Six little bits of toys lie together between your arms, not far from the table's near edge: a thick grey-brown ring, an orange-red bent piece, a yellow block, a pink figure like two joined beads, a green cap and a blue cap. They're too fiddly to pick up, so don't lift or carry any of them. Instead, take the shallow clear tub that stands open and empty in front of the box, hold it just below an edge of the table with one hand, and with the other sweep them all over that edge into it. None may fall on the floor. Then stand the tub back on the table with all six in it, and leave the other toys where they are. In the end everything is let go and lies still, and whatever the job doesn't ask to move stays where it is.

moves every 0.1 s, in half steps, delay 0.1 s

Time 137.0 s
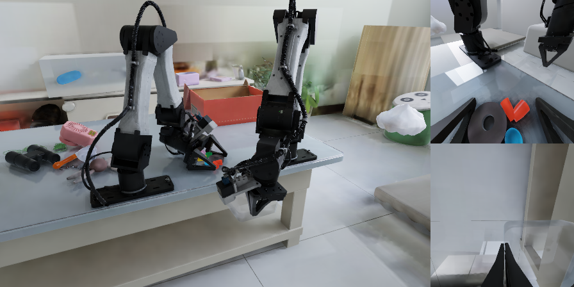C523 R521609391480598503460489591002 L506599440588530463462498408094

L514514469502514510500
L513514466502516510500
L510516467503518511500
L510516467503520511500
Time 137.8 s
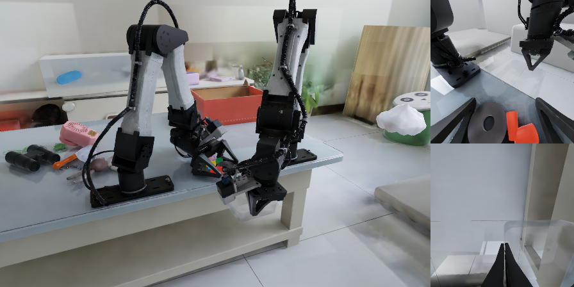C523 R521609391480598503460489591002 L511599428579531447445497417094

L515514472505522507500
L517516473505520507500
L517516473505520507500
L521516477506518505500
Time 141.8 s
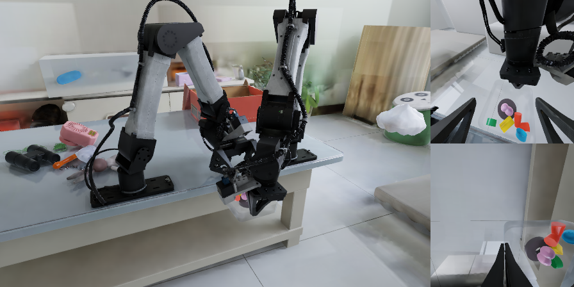C523 R521609391480598503460489591002 L523592411555533423420495440094

hold
hold
hold
hold
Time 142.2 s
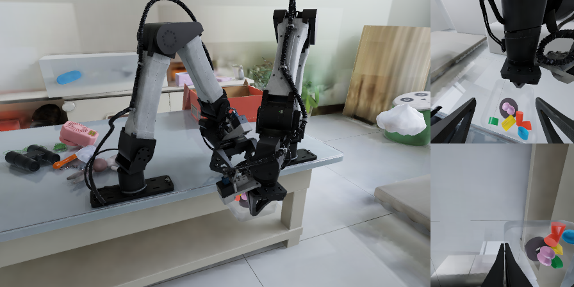C523 R521609391480598503460489591002 L523592412555534424420497440094

L498498512499494502500
L495496527499488502500
R500496500504500502499 L488492553499478502500
R501490498508500502499 L483488572501470503500
R501488498510500503499 L482490565498472504500
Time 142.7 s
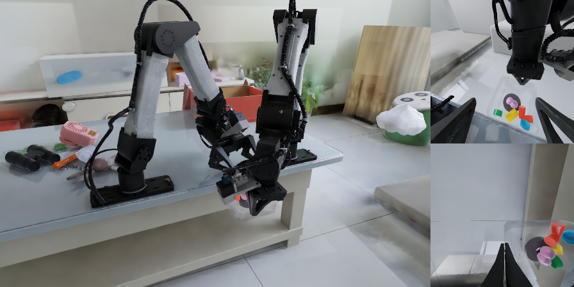C523 R521609391480598503460489591002 L523591416560534427423498436094

R499474497512500506499 L478490563498470504500
R496462498516500508499 L474490563497470505500
R496456500520500510499 L470492566495468504500
R494448508520500510499 L464492565495466506500
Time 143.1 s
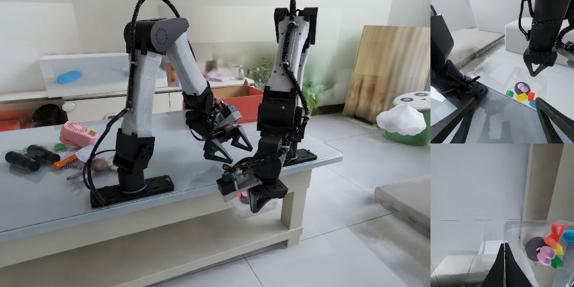C523 R521607391480598506461486591002 L520589429572535440435501424094

R493442519518500509499 L461494563492466507500
R493444526517500507499 L461494558492468507500
R487446538511500506499 L455494556490468506500
R477454549506500505499 L451494556490466506500
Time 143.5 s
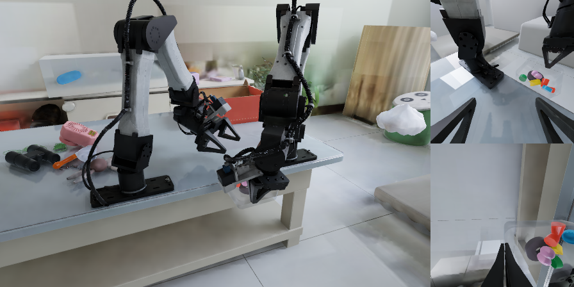C523 R521600392478597512461480590002 L513586444583536457453501412094

R473462556504498505499 L453492552491468504500
R470478575504496502499 L448490552493466505500
R471492586504494497499 L446492548491466504500
R474498584502492496499 L446494544491468504500
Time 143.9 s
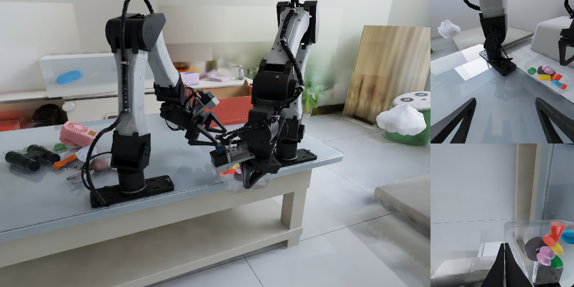C523 R516594399476597509464483592002 L505584454589537473471501404094

R474500572498490495499 L442496542489468503500
R476504564496486495499 L439496540489466503500
R476506555494486495499 L440494537490468502500
R472510553491486495499 L444492534492470503500
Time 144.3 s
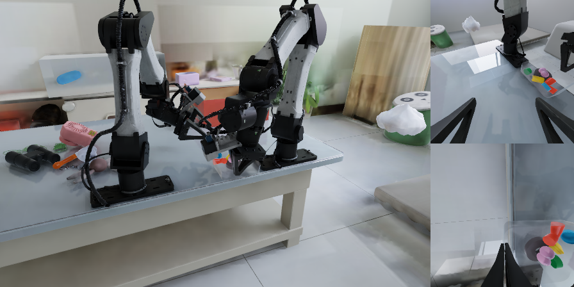C523 R512594412478597509466484593002 L496583462592537488487500401094

R466510552488484496499 L447494529490472502500
R473510535489484499499 L461498518490478502500
R476512521490482502499 L480500508493488501500
R477516510490482502499 L496502498493496501500
